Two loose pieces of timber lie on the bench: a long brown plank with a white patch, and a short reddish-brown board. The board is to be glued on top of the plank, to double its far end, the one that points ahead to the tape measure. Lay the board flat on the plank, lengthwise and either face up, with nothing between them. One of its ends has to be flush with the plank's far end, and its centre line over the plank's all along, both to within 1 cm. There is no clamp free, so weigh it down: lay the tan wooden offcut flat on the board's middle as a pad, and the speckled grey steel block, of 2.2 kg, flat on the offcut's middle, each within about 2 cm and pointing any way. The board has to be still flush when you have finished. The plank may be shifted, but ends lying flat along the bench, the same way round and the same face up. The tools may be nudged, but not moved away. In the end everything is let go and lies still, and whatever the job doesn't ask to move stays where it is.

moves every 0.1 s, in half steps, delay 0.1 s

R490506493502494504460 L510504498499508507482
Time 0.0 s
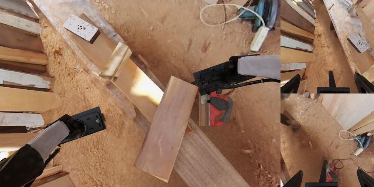C586 R564604345486588545595499530092 L395603285483589543593501536092

R478512485503490506460 L521508495499514513482
R461514475508482512472 L533514490498524523492
R446508467514476518490 L546508485500534530500
R436508461515470522495 L549508482500538535500
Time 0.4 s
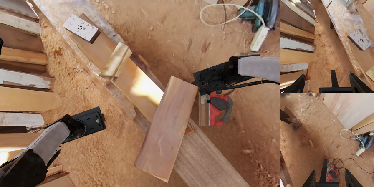C586 R561609342482588544594501535044 L400606284481588543596508526075

R433512458514468523500 L546510482499538537500
R432516459511466524500 L543514482499536537500
R432516459510466525500 L540516482498536538500
R430514458510466525500 L539516484498536538500
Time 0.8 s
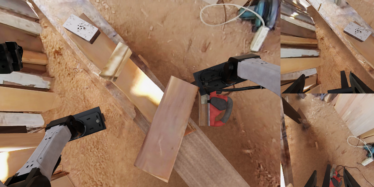C586 R553614337467583545587507549043 L410609282477585548597525503075

R430514458511466524500 L539514484498536538500
R431512457511468524500 L536514484500534538500
R433514455510468525500 L535512486500534538500
R433514455508468524500 L535512486500532538500
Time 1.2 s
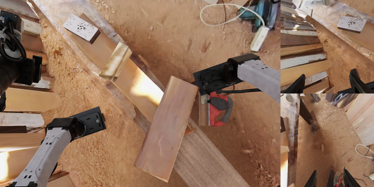C586 R544618331453576544577512562043 L419613280474581552589541480075

R434514454508468524500 L533512487500532538500
R434514454507468525500 L532512489502530540500
R437514453505470524500 L532510489503530538500
R438514452505470524500 L532510489505530537500
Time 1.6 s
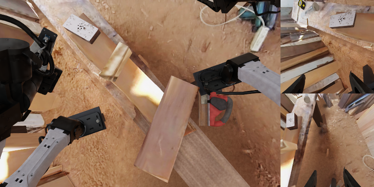C586 R535622326441570540566514573043 L427616278472578556575554462075

R438516452504470525500 L531512487505528537500
R440516451503470524500 L531512487505526537500
R440516451501470523500 L532512489506526535500
R441516449501472523500 L532510491507526534500
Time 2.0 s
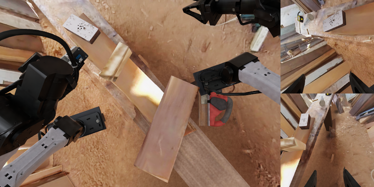C586 R526627320428561533552516584043 L435619276471573562553566447075

R441518449501472523500 L534512493507526531500
R444518449501472523500 L536512493506526532500
R445518450501472520500 L539512492506528532500
R447520449501470520500 L541512494506528529500
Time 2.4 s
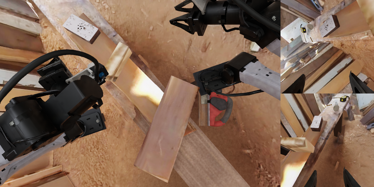C586 R517631314418552525537516591043 L443623274472568567528573438075

R447518449501470520500 L541514494506528529500
R448522447499470518500 L539514492506530529500
R448522447498470517500 L542514492506532529500
R451526450498472514500 L542514492504534531500
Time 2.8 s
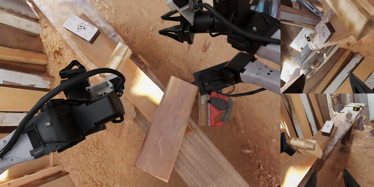C586 R507635307409540513519513597043 L452627272474564573500575434075

R455526451498472514500 L545514492504536534500
R458524454498472514500 L548514492504536534500
R459522452499474513500 L549514493503538532500
R462526455498474511500 L549514493503538532500
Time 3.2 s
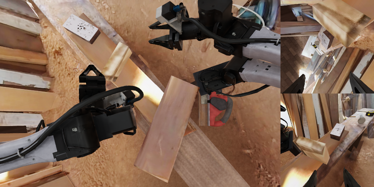C586 R499640302405533502506511599043 L460630270479560577474572436075

R468530458498476509500 L549514493502540534500
R476538464496480507500 L551518492502540537500
R481540467497482506500 L549520491500540538500
R489544474494488503500 L546532491502538537500
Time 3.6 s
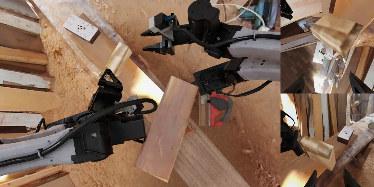C586 R494645299404528495497508600043 L468634268484559579453566442075

R493542478494490500500 L539540492502536534500
R496536480494492500500 L529540494503530530500
R498524485494494500500 L517534496502520521500
R498516485494494500500 L507530498504512514500
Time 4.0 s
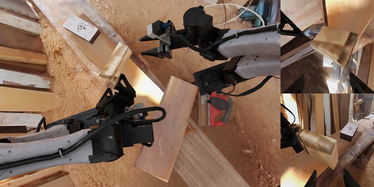C586 R493653297404528492494509599043 L475641267490558581434557451075

R498508485496494502500 L503526500503508508500
R496504486496494502500 L503522500503506506500
R498504487496494502500 L503518500504504504500
R498500487497494503500 L500512500504504504500
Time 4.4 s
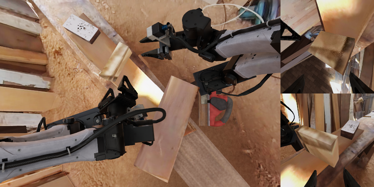C586 R493655297404528492494509599043 L475646267490558581431555452075

R498500487497494503500 L500512500
R498500487497494503500 L501512501
R498502487496494502500 L503514500
R498500487496494502500 L501510501
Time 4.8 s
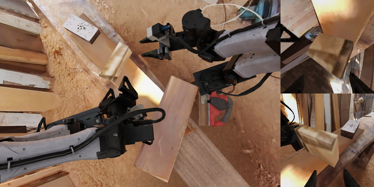C586 R493656297404528492494509599043 L475648267490558581431554453075

R498498487497494503500
R498494487497496503500
R498496487497496503500
R497494489497496503500
